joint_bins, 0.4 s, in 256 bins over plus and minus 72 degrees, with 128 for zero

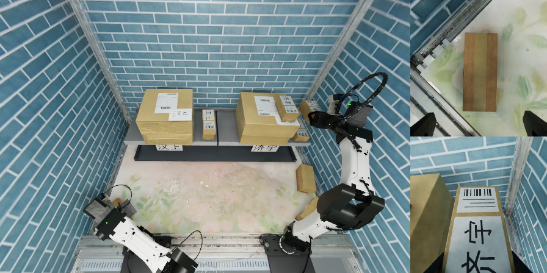R joints -27 94 100 -35 -25 -7, 459 -455 362, 89 1 -45, -3 -100 -9, 60. L joints 60 32 29 -58 7 13, 97 431 99, 33 35 -88, 71 -71 -1, 91. Camera -103 70 881, 64 -2 -77, -1 -100 2

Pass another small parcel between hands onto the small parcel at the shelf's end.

130 126 106 140 129 126 53 127 130 124 131 129 129 250
